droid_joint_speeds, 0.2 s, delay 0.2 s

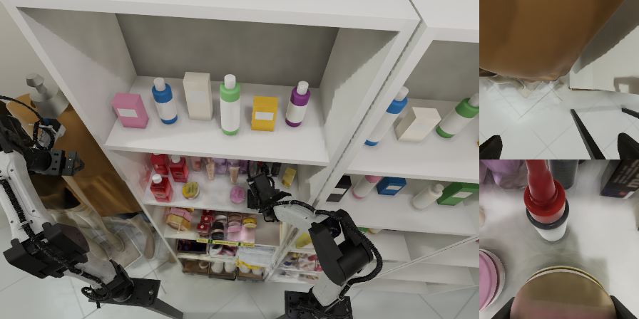R joints 36 99 55 -15 17 26, 354 -117 408, 57 5 -82, 9 -100 0, 69. L joints 41 91 110 -88 19 37, 278 477 662, 47 -2 -88, -1 -100 2, 94. Camera -110 -46 1315, 57 2 -82, 7 -100 2

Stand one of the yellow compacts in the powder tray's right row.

[0.36, 0.16, 0.31, -0.47, 0.09, 0.41, 0.29, 0.00, 0.00, 0.00, 0.00, 0.00, 0.00, 0.00]
